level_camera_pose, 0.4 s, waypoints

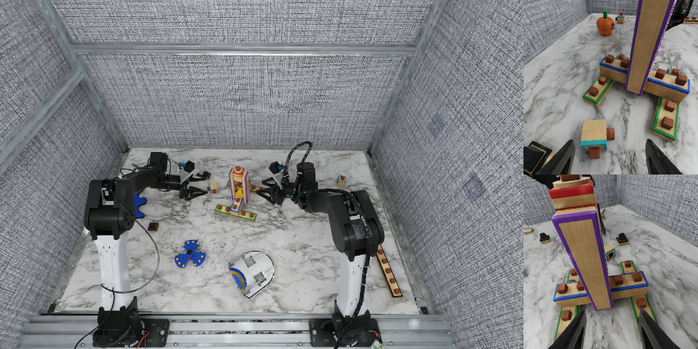R 6 765 576, -89 30 34, 39 9 92, 49. L -220 802 611, 91 38 18, 19 0 -98, 64. Camera 869, 0 77 64, 100 -1 0
R502691394411530534539509592049 L445701403591538518519500402064

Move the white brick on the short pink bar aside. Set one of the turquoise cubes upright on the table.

R515680390418538543545497589054 L440707405587542524526500404065
